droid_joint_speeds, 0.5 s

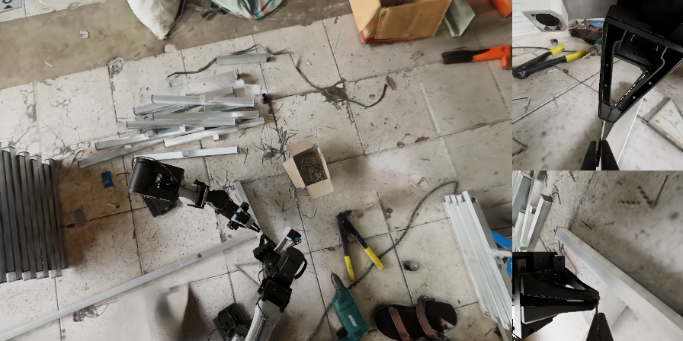R joints 28 80 44 -21 -34 26, 243 -66 102, 14 71 -69, 27 -70 -66, 0. L joints -45 104 22 69 21 5, 239 -30 83, 38 -90 -22, -92 -39 0, 6. Camera 229 -34 1169, 11 16 -98, 84 -54 0

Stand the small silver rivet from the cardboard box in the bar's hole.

[0.00, 0.00, 0.00, 0.00, 0.00, 0.00, 1.00, 0.00, 0.00, 0.00, 0.01, 0.01, 0.00, 0.76]
